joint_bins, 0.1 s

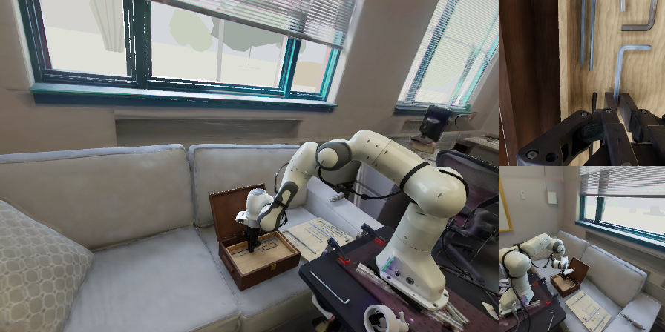R joints 18 76 5 -88 -20 159 -50, 515 245 74, -7 -4 -100, -100 4 7, 9. Camera -196 864 991, 73 -53 -43, -52 -84 16

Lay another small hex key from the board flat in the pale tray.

127 121 128 122 128 128 128 27
